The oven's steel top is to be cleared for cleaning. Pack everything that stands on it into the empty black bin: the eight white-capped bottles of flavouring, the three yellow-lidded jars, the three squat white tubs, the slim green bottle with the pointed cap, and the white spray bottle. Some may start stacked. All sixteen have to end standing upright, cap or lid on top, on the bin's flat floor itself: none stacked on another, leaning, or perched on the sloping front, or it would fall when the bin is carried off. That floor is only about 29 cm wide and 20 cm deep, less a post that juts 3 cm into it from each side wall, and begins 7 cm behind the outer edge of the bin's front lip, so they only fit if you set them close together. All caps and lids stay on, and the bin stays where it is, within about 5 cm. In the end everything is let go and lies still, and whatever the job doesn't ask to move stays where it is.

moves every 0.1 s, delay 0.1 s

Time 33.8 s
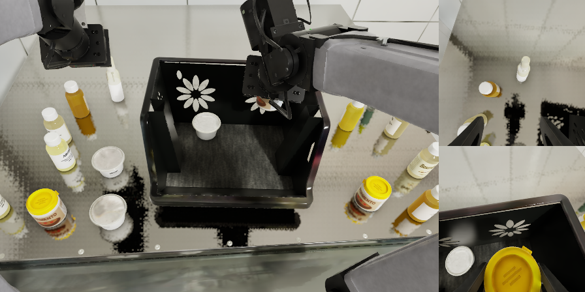C551 R534599373515570570598497481052 L440596383486577563599504517063

R494524514508505502490 L472523512501506497500
R497525514508504502490 L474528513500506497500
R498524514508504501490 L477529512500506498500
R498511514508503501490 L487519510501506498500
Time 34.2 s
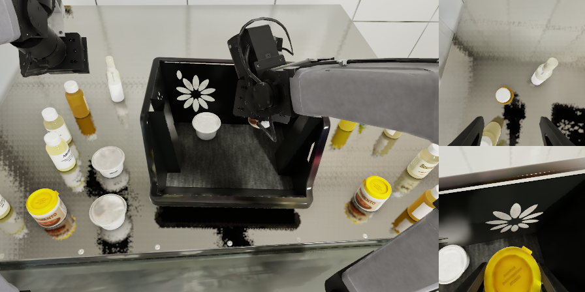C551 R532612374516570569598497480052 L429603385487578561599504515063

R499507514508503501490 L494513509502505498500
R500504514508503502490 L498509509503504497500
R501507512507503501490 L498509509503503497500
R502505510505503500490 L498510506502503497500
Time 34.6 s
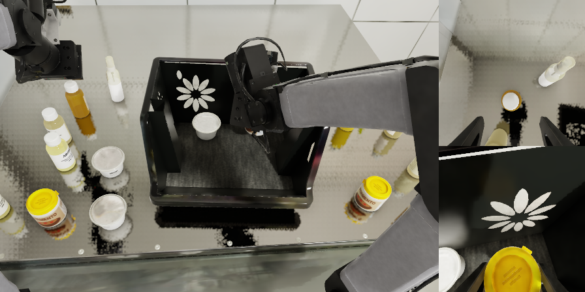C551 R531619376516569571598498479052 L425607387489578561599504512063

R503502509505503500490 L499511505502502497500
R503499510506502501490 L500510505502502497500
R503500509505502500490 L500510505502502497500
R503501508504502500490 L499509505501502497500
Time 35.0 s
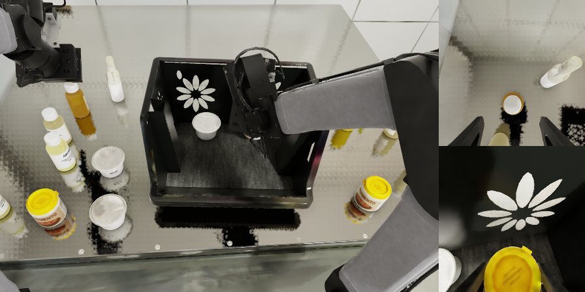C551 R531623376516569571598499479052 L425609388490578562599504512063

R502501508504502500490 L500507504501502498500
R503501508504502500490 L500505503501502498500
R503502508504502500490 L501503503502501498500
R503499507504502500490 L501502504502501497500
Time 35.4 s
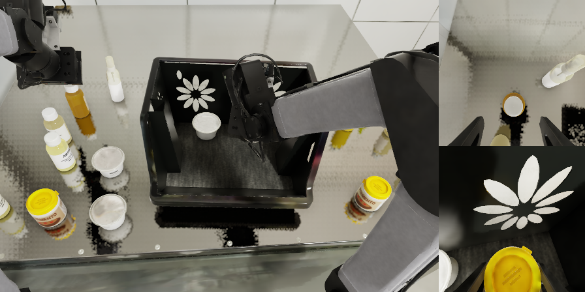C551 R531626377516568571598499479052 L424611388490578561599504511063

R503496507504502499490 L501502503502501497500
R503493507504502499490 L501503502501501497500
R503493507504502499490 L501503501
R504493507503502499490 L501502501
